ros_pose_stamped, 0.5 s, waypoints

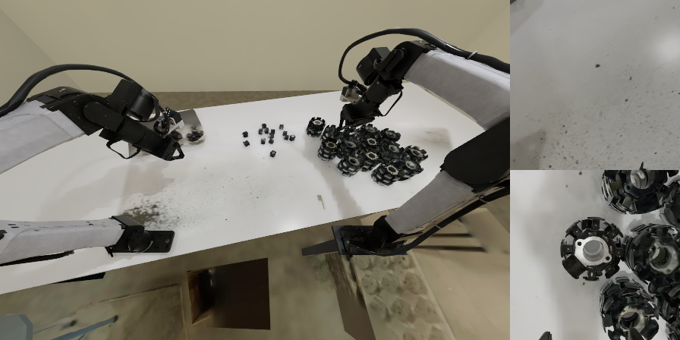R 374 -345 203, 23 -3 -97, 17 -98 7, 43. L 256 284 191, 33 -15 -93, -43 -90 0, 47. Camera -61 1 573, 54 1 -84, 0 -100 -1
right_pose: {position: {x: 0.3741, y: -0.3450, z: 0.2030}, orientation: {x: 0.989, y: 0.091, z: 0.113, w: 0.023}}
right_gripper: {position: 0.0427}
left_pose: {position: {x: 0.2565, y: 0.2837, z: 0.1907}, orientation: {x: 0.959, y: -0.218, z: 0.179, w: 0.039}}
left_gripper: {position: 0.0467}

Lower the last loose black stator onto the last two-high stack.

right_pose: {position: {x: 0.3306, y: -0.3934, z: 0.2538}, orientation: {x: 0.986, y: 0.025, z: 0.146, w: 0.082}}
right_gripper: {position: 0.0419}
left_pose: {position: {x: 0.2566, y: 0.2834, z: 0.1909}, orientation: {x: 0.958, y: -0.218, z: 0.179, w: 0.039}}
left_gripper: {position: 0.0470}
